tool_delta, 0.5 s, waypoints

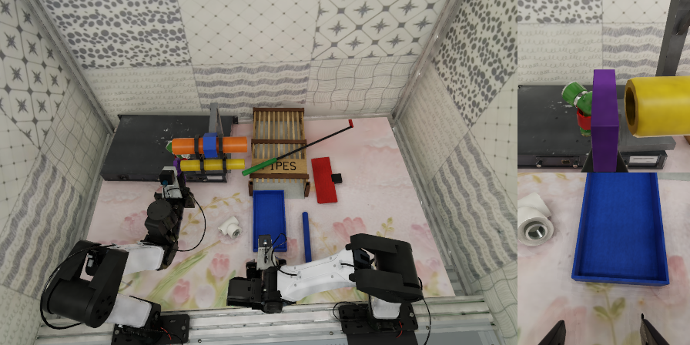R 2 877 291, -5 70 71, 100 0 7, 61. L -245 754 508, 2 3 100, 100 1 -2, 10. Camera 928, -2 82 57, 100 2 0

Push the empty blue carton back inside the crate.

R509515502494508504501 L508494504503502501490
